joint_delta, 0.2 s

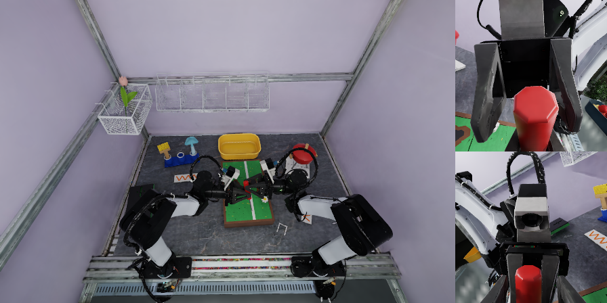R joints 25 90 31 68 -64 38, 251 -22 223, 2 100 7, 88 1 -48, 42. L joints -33 95 35 57 61 -23, 230 -26 189, -8 -100 -2, -89 7 45, 20. Camera -118 54 877, 64 0 -77, -1 -100 -1

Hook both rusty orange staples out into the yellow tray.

R496501498508496503501 L500499498492500500480
